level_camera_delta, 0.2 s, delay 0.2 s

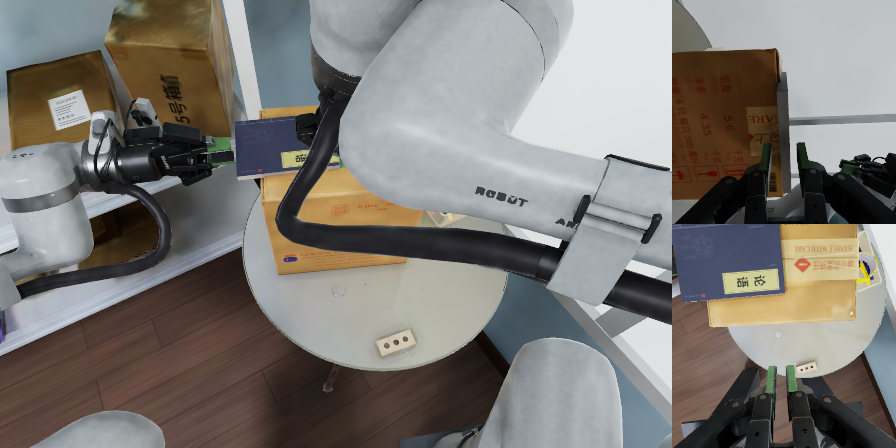R 22 416 377, -2 96 26, 99 -1 11, 14. L -187 562 516, 98 2 19, 2 -100 -1, 30. Camera 838, 1 84 55, 100 -1 0

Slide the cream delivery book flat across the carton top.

R500500500500500500501 L488494495494508531497
